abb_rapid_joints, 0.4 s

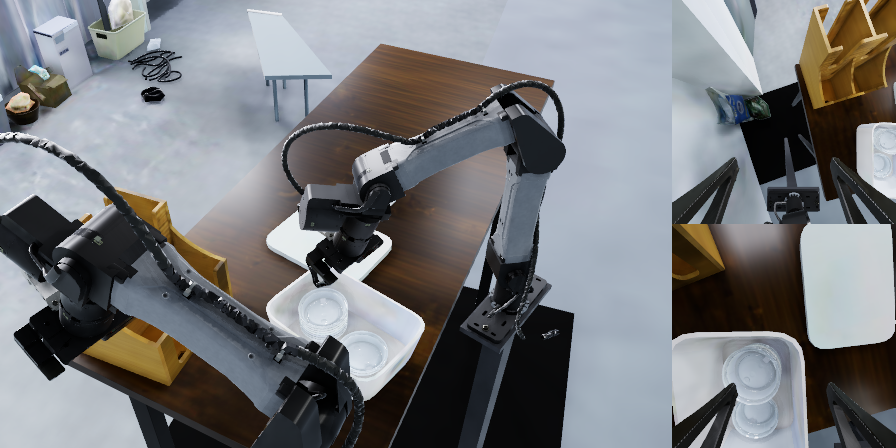R joints 49 92 67 -53 17 50, 251 -96 122, 35 -3 -94, -5 -100 1, 92. L joints 13 77 99 -84 7 10, 277 354 328, 49 0 -87, 1 -100 1, 93. Camera -280 537 939, 49 -58 -65, -77 -64 0
T_ROB_R: MoveAbsJ [48.6,91.9,67.5,-53.3,16.5,49.9], vmax, fine, tool0;
T_ROB_R: g_MoveTo 92.1;
T_ROB_L: MoveAbsJ [12.8,76.8,99.4,-83.7,6.7,10.3], vmax, fine, tool0;
T_ROB_L: g_MoveTo 93.2;

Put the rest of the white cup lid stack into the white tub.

T_ROB_R: MoveAbsJ [34.7,82.1,60.3,-52.1,11.4,34.0], vmax, fine, tool0;
T_ROB_R: g_MoveTo 93.2;
